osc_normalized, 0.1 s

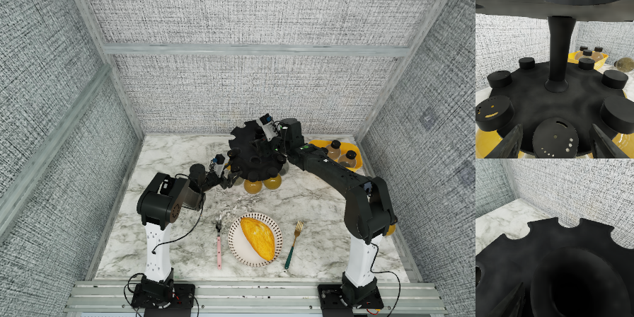R 509 -16 230, 66 61 -44, 67 -74 -1, 67. L 451 78 117, 59 -80 -8, -80 -60 6, 67. Camera -126 66 888, 63 0 -77, 0 -100 0

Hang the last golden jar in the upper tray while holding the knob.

[-0.057, -0.061, 0.014, 0.003, 0.001, -0.036, -0.45, -0.003, 0.025, 0.076, 0.020, 0.007, -0.023, -0.45]
